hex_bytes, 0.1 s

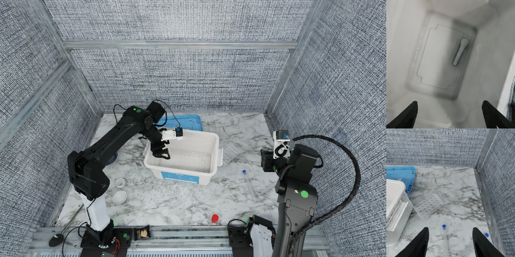R 291 570 365, 3 51 86, 100 -4 -1, 54. L -115 680 446, 41 91 -2, 14 -8 -99, 84. Camera 877, 0 77 64, 100 0 0

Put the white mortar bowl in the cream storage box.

80080080080080080069B7778167AC81B81A78E193
